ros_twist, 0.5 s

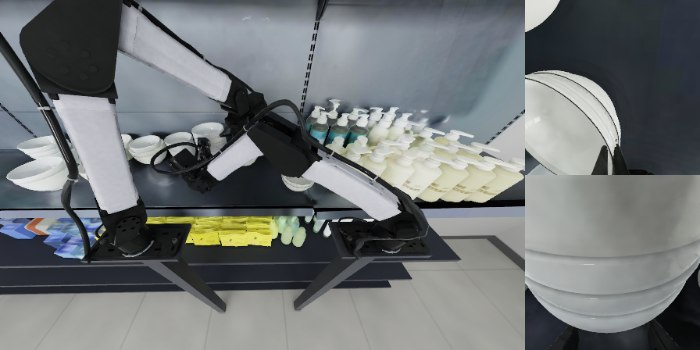R 340 206 23, 97 1 -25, 1 -100 2, 53. L 309 68 64, 32 0 -95, -95 1 -32, 3. Camera -169 8 394, 74 -2 -67, -2 -100 1

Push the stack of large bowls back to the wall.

right_twist: {linear: {x: -0.003, y: -0.003, z: 0.002}, angular: {x: 0.00, y: 0.00, z: 0.00}}
right_gripper: {position: 0.053}
left_twist: {linear: {x: 0.000, y: 0.000, z: 0.000}, angular: {x: 0.00, y: 0.00, z: 0.00}}
left_gripper: {position: 0.000}
